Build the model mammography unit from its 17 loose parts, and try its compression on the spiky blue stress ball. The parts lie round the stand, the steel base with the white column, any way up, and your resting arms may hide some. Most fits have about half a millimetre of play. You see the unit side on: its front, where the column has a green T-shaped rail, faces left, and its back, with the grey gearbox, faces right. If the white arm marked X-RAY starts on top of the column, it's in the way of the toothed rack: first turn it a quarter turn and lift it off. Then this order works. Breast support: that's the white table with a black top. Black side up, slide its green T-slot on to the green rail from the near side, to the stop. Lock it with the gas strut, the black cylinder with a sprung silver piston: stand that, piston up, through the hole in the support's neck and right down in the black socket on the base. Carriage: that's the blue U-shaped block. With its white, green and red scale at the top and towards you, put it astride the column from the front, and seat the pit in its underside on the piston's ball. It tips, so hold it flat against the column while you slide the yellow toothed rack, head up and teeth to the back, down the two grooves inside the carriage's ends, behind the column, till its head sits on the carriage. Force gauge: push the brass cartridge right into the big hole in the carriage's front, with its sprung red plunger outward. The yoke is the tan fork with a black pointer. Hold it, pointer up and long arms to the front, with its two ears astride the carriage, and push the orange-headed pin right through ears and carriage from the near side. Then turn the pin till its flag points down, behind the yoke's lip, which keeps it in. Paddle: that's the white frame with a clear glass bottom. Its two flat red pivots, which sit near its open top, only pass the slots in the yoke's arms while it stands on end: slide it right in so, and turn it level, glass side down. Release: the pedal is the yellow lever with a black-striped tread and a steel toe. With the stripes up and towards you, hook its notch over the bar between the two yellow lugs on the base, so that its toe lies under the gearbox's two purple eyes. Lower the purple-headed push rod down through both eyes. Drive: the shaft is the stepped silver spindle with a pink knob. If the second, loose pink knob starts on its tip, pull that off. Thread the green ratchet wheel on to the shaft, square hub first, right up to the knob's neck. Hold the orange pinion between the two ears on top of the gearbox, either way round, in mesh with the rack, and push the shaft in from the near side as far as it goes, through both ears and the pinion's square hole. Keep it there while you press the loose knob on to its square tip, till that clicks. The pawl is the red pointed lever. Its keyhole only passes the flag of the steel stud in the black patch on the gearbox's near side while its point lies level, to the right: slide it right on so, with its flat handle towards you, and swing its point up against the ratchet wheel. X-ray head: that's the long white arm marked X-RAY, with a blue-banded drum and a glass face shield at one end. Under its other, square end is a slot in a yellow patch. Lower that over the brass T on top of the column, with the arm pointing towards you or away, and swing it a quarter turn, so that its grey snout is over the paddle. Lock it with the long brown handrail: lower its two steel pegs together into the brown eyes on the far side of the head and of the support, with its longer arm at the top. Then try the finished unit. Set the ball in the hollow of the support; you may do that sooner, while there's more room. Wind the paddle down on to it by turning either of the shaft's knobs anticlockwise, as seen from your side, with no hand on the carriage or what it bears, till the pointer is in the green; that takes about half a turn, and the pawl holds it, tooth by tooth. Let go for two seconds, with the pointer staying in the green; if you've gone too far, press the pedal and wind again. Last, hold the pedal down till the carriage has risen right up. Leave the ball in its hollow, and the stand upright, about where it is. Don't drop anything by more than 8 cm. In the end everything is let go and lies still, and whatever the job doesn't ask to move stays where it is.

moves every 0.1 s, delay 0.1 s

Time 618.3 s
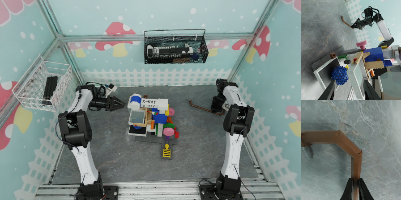C550 R607716401499600503457502410012 L462671382594533511534412466047

R498516500
R498517500
R498517500
R498515500
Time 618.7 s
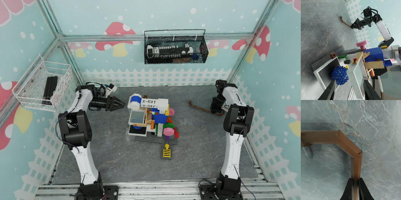C550 R607718401499600503457503410012 L462671382594533511534412466047

R498512500
R498510500
R498510499
R498510498
